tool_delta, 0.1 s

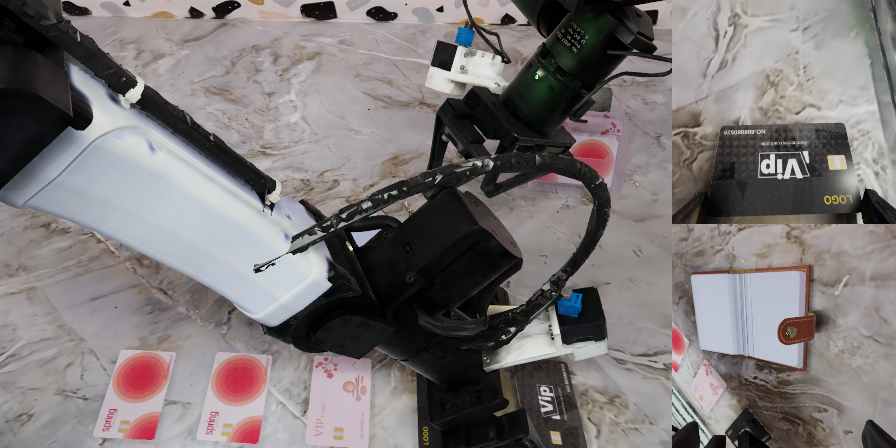R 121 414 421, -49 87 -11, 73 47 49, 90. L 155 495 247, 71 71 -4, -5 -1 -100, 84. Camera 517, -1 74 67, 100 1 0

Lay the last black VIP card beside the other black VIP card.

R500502502500500500501 L498504507499500501495
